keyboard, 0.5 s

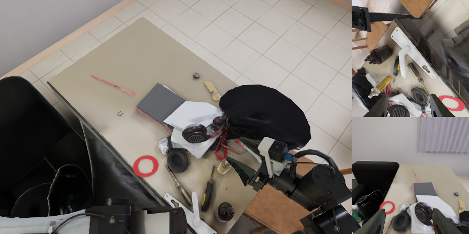R 161 541 179, -77 13 62, 63 0 78, 62. L -2 671 21, 41 91 7, -91 41 -5, 54. Camera 847, 2 90 44, 100 -2 0

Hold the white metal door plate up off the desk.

L> r1
